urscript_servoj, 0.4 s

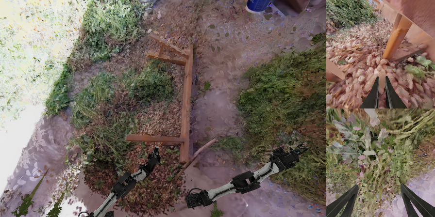R joints -76 133 121 -27 0 0, 156 -981 301, 19 -75 -63, -97 -24 0, 90. L joints -55 157 92 37 -23 -11, 413 -116 59, 79 -45 -42, -49 -87 0, 13. Camera 70 -101 1520, 44 -8 -89, -18 -98 0
servoj([-1.3298, 2.3173, 2.1063, -0.4676, -0.0026, 0.0003]) # right
rq_move(12) # right
servoj([-0.9580, 2.7316, 1.6121, 0.6462, -0.3988, -0.1959]) # left
rq_move(221) # left

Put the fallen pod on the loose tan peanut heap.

servoj([-1.3065, 2.2630, 1.9741, -0.4526, 0.0654, 0.0999]) # right
rq_move(151) # right
servoj([-0.9581, 2.7141, 1.5857, 0.6374, -0.4085, -0.1976]) # left
rq_move(169) # left
